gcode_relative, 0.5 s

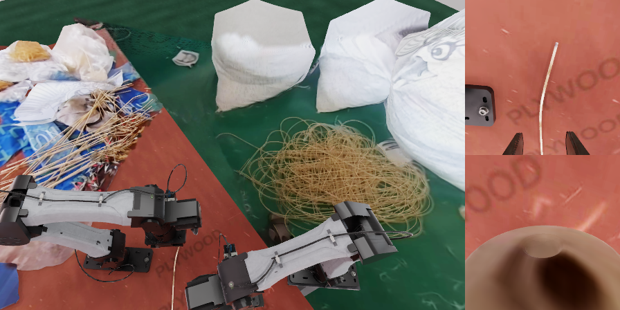R -95 -51 93, -1 0 -100, 20 -98 0, 81. L 40 137 101, 3 0 -100, 11 -99 1, 38. Camera -185 -45 869, 57 3 -82, 6 -100 1

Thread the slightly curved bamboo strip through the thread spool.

T1 G91 G1 X0.0 Y0.0 Z0.0 A0.0 B0.0 C0.0 S75.1
T2 G91 G1 X-19.4 Y2.4 Z-16.9 A0.6 B0.6 C-2.4 S37.6
